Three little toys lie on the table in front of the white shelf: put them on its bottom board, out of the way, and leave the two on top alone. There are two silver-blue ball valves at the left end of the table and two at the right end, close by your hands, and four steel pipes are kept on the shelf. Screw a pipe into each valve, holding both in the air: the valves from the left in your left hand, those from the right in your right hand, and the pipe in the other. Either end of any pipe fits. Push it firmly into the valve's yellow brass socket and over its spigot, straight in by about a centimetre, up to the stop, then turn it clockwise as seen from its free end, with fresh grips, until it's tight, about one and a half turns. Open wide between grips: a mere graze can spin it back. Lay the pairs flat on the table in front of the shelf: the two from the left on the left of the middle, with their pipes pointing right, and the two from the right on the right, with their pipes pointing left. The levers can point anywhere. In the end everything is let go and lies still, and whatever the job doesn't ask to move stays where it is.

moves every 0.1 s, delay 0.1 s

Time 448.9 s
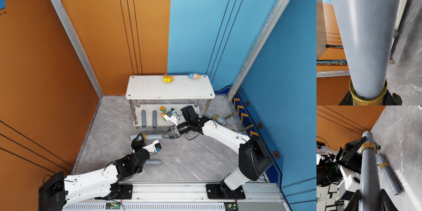C550 R503672338409538481523581554036 L469677346503525597517595475041

R499502496496500498525 L501502499
R505511495493502495500 L489502502502495501490
R507515495492502494500 L482501504503490501490
R507515495493502494500 L482500504502490501490
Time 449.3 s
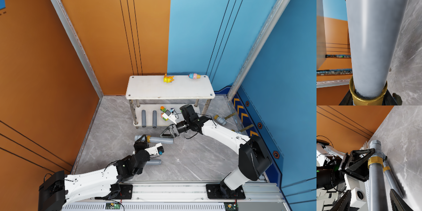C550 R501669338408535481518580557061 L474679345513526596514595472041

R508514496494504496500 L484497504502491500490
R507512497496507499500 L488496503502492500490
R506506499499512504500 L491497501502494499490
R504494504505516510500 L495498500501497499490
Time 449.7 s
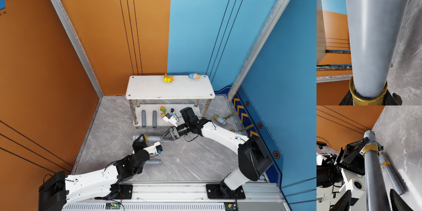C550 R503676335409536481524584548061 L471678346506525597515596475041

R502486508509518514500
R500482512511520516500
R498481513511518515515
R497479514510516514515
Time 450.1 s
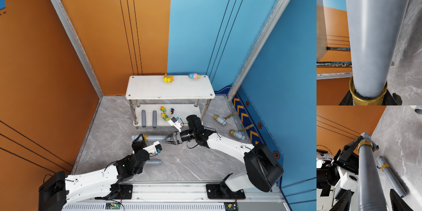C550 R505677334404528497523585546068 L470678346505524597516596475041

R496477514532506511508
R497480511553498507500
R498483508571491504500
R500487505580488501500
